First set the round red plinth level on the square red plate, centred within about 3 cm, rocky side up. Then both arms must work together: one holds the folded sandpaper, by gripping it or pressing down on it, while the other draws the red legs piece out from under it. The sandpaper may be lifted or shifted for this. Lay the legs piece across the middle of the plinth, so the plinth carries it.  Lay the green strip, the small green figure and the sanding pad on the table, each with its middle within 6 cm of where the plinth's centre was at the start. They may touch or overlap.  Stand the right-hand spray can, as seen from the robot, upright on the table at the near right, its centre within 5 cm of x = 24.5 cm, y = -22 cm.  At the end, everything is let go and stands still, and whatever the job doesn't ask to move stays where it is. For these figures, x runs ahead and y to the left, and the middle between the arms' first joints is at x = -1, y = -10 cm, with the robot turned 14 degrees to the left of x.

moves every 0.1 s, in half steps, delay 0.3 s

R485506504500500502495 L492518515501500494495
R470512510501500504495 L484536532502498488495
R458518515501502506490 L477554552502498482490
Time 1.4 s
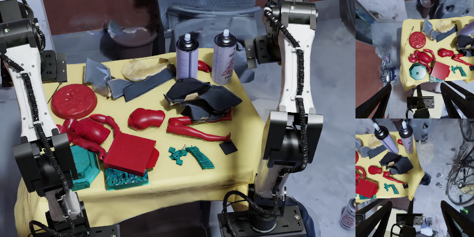C549 R555704474494590543599501512094 L421700458494588547599500511094

R451518520505504509490 L472562565505500478490
R453514522507508509490 L473558573509502477490
R471506519507508507490 L485534557510502483490
R467504520509508507490 L487532559512504481490
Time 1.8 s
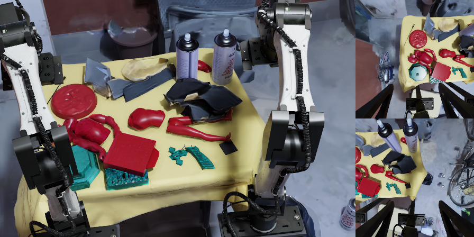C549 R549707475490591541599504515081 L417708462498590544599495514082

R461506521509508507490 L484538561513502479490
R451512522509508509490 L480550562511502477494
R444512525509508511490 L478558566509500475500
R438516530511510511490 L479556568511502475500
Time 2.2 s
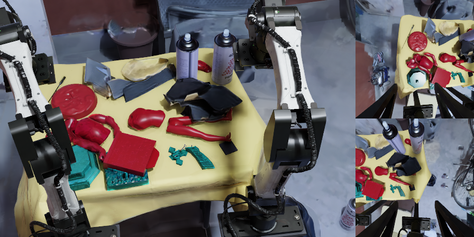C549 R544710477488590541599507514069 L414714469504589546598488515069

R448512530511510511493 L483540558511502479500
R441516533511510511500 L483540556511500479500
R439518539510512513500 L485540555511500477500
R439518537509510511500 L486534549511500479500
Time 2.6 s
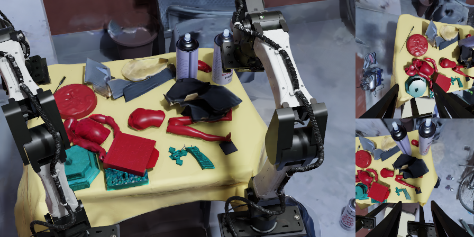C549 R533714479483589543598511515053 L409726479513588546596477516066

R434524540506510513500 L486536549509500479500
R432524542508512513500 L486534547509498479500
R426526541508510515500 L486532549509498479500
R422526543508510515500 L484526548511498479500
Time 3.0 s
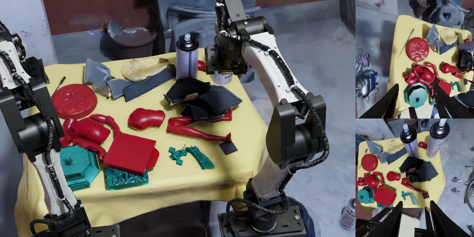C549 R523718483480587544598516514053 L406733485519586547594471516066

R422524545510512515500 L482520550510498481500
R420524546510512515500 L481514552512496481500
R441516537510510513500 L484502544512498485500
R441516539510510513500 L487506541512498485500
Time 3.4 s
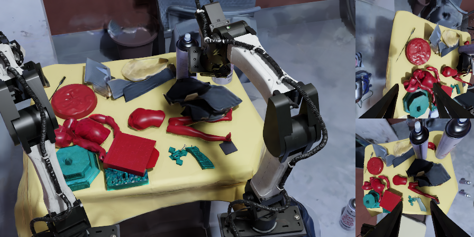C549 R511723487475586546597521513053 L404742490525585546591463517066

R437518538510510515500 L487508543512498485500
R420524540510510515500 L484516546510496483500
R437522532506508513500 L487512539510496485500
R437520534508508513500 L487514541510496483500
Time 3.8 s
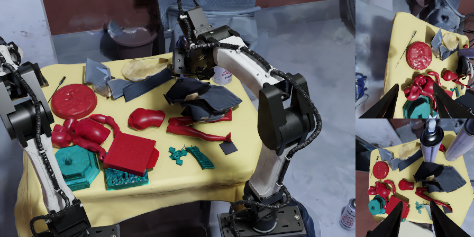C549 R501727491471583548596526511053 L402745495528583548590459517066

R435518538508510515500 L487516543510496483500
R425522539508508515500 L486522547510498481500
R416526540508508515500 L488534549508498481500
R414518544512508518500 L490540549509496479500
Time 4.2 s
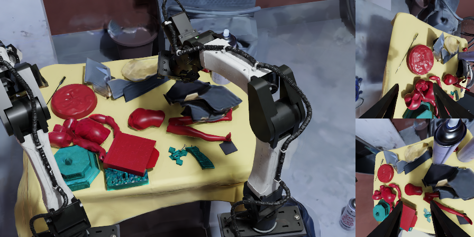C549 R491732494468581550594531510053 L400750499531581549588455518066

R420502544514508518500 L492534547510496481500
R417494548516508520500 L496532544510498485500
R413490551515510522500 L499530542509498489500
R421488549516508520500 L501522540511500491500
